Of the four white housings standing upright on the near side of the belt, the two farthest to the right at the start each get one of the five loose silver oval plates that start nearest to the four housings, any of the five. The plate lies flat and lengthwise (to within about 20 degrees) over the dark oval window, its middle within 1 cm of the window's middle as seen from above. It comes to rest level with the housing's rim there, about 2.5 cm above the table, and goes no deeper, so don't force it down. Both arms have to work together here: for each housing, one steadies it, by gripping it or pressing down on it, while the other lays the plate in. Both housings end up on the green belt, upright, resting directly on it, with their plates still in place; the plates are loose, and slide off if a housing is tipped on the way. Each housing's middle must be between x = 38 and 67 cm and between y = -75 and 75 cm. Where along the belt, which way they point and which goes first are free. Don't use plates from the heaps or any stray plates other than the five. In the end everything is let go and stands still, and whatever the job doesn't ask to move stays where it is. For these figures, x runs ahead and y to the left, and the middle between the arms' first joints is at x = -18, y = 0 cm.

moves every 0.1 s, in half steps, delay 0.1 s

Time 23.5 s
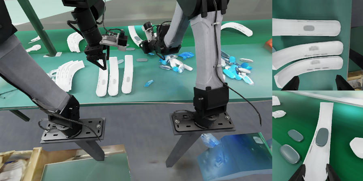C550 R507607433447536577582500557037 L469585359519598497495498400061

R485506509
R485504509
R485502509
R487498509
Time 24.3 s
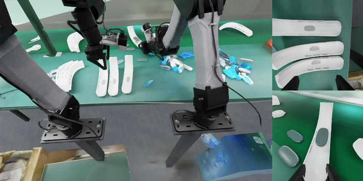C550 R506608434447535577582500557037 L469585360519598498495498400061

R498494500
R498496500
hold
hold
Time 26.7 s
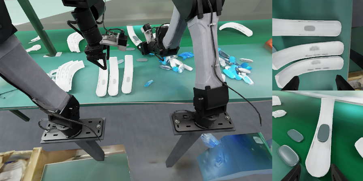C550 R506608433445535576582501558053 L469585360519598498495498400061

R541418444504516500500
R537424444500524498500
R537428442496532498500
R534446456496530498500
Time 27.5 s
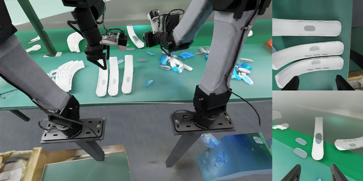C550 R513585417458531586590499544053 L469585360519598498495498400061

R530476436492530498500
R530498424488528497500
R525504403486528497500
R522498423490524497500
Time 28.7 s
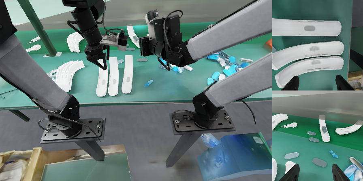C550 R508576384470531590595501532058 L469585360519598498495498400061

R530528430494520494500 L510496509
R532534426492522492500 L519494517
R525534411494520492500 L527490527
R532530432496520492500 L526488529
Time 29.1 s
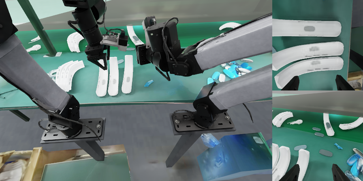C550 R505576371469531590595502532058 L470585360519598497495498400061

R535540438497524490500 L542482542502500502500
R531548438497526490500 L555480549
R518550425499524490500 L569478560
R527542447501524488500 L550484543
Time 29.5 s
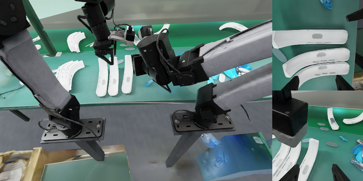C550 R501579359469533589595503532058 L477583367519598498493499400061

R520538465504526492505 L550494531498496506500
R505530474506526498505 L557502523496498508500
R486538467508522498500 L573508528496498508500
R495524478508520500500 L557508521496496506500
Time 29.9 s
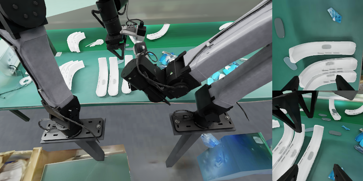C550 R497588350473537589596499529062 L487583373518598499493500400061

R495524486510520503500 L547522525496494506500
R491528489512520503500 L544534530498494508500
R477544483512516497500 L556546543500494508500
R491528487512514499500 L546536537502496504500
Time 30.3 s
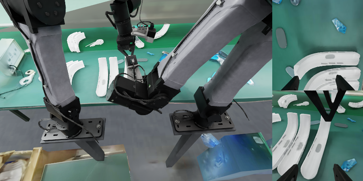C550 R490596345477538589597500525062 L495587376515599496494497400061

R504514494514512501500 L539530556504496502500
R516506497514512501500 L532524576506496502500
R518514495514510495500 L535530594508496502500
R518508497514508495500 L524530569504496504500
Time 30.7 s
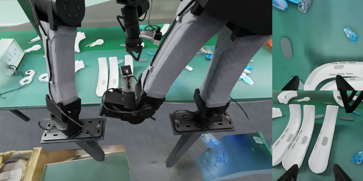C550 R486602342478539590597502523062 L502593383514599496494497400061

R522496501514508495500 L514530565502496504500
R526486507516508493500 L510524567502496504500
R526482507517506491500 L508524569502496504500
R528484508517506489500 L499526552498496508500
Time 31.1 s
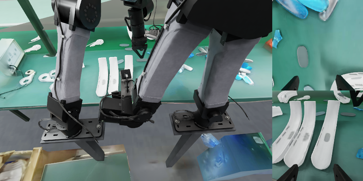C550 R485604341478538590598505521062 L507597394514599500495500400061

R528486508515506487500 L494526534493498510500
R528486510515506487500 L491520522494498508500
R526488509515504487500 L489520511494498508500
R522490507511504489500 L490522507494498508500
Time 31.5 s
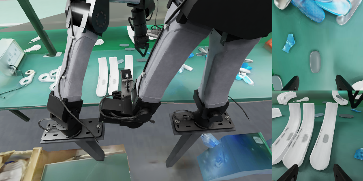C550 R486603342480536591598504520062 L509600400513599501496501400061

R518494505508502492500 L492524508494500508500
R512498503504500494500 L494528508494500506500
R508500500 L494528506494498506500
R506502500 L496526508496498506500
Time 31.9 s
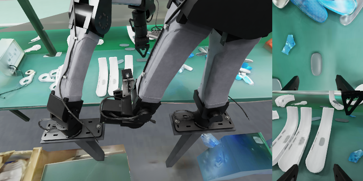C550 R488602342482533593598500519062 L509602401512599500496500400061

R506504500 L497520510496498506500
R504502500 L496516508
L496512504
L492510500496498506500
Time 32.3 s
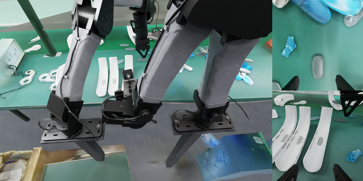C550 R489602343483533593598498519062 L510604402512599500496500400061

R496498498 L492512500496500504500
R496498500 L492512500496500504500
R496498500 L492510500496500504500
R496498500 L492508500
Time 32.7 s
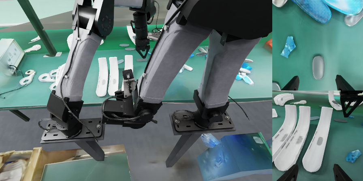C550 R489603343483533593598497519062 L510605402511599499497499400061

R496498500 L494502500
R496498498 L494500500
L496498502
hold
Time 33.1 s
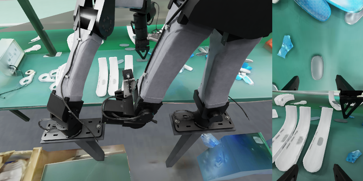C550 R489602343482533593598498519062 L509605402510599498497498400061

hold
hold
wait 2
R496516502 L508512498
R492530504 L512522499
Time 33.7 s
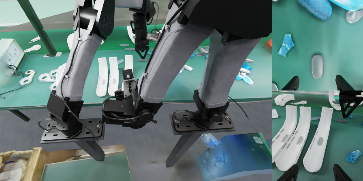C550 R489602342482533593598498520062 L509605402510600498497498400061

R492532504 L512524499
R495536512 L514532499
R497532518 L516536499
R499530522500500494500 L516538501
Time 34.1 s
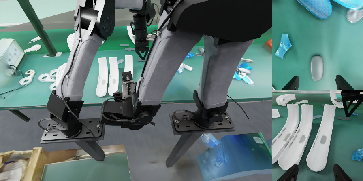C550 R487605342481533593598501520062 L508607402509600497497497400061

R501530522500500492500 L514538501
R499524522500498492500 L514538501
R499520522500498494500 L514536501
R499518524500500494500 L512536501
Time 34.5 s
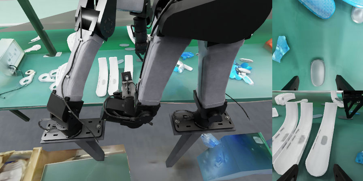C550 R486607345481532593598501520062 L509610402509600497497497400061

R499518522500500494500 L512534501
R499516514498498492500 L512528501
R503516510498498492500 L512524499
R506516506498498492500 L512520499
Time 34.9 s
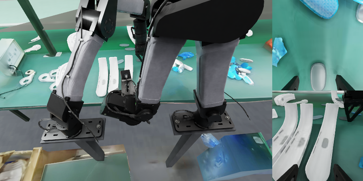C550 R485607347480532593598502520062 L509612402509600497497497400061

R508516506500500494500 L512520499
R508514506500500494500 L512518499
R508514506500502494500 L512518499
R508514506500502494500 L510514497
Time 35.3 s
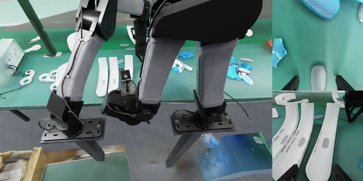C550 R485607347480532592598501521062 L509613402509600497497497400061

R504510504 L510510499
R502504502 L508508496
L506508496
L506508494
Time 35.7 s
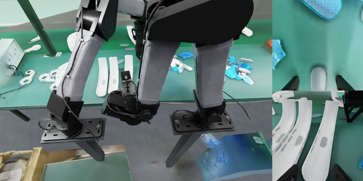C550 R486609348481533593598499520062 L509613402508600498498498400061

L506508496
L506508494
L506508494
L506508496
L506508496
L506508494
L506508496
R500500500500500500460 L506508496498504498460
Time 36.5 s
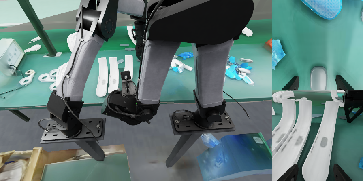C550 R486609348481533593598499520062 L509613402508600498498498400061

R500500500500500500460 L506508496498502498460
R500500500500500500460 L504508494498502498469
R500500500500500500462 L502508496498502500485
R500500500500500500462 L502508496498502500485
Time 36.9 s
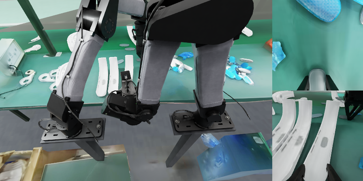C550 R486609348481533593598499520039 L510613402509600498498499400027

R500500500500500500462 L500508496498502500485
L502488492498500500490
L503470488498498500490
L510454464498488500490
L517436445498478498490
L520424431498472498490
L522408431502466496490
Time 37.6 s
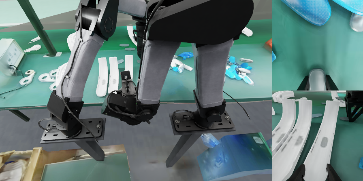C550 R486609348481533593598499520038 L511613397507600497503496400027

L517394441506460494490
L513388451508460492490
L507392452510454493490
L499400450508448494490
